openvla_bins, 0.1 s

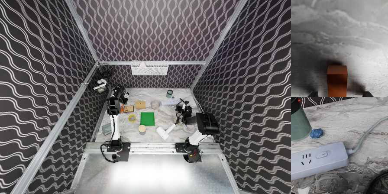R 401 108 966, 9 -45 89, 98 21 1, 93. L -263 78 1057, 2 62 79, 89 34 -29, 48. Camera 887, -1 -63 -78

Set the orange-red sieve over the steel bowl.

128 128 128 128 128 128 255 128 128 128 128 128 128 116
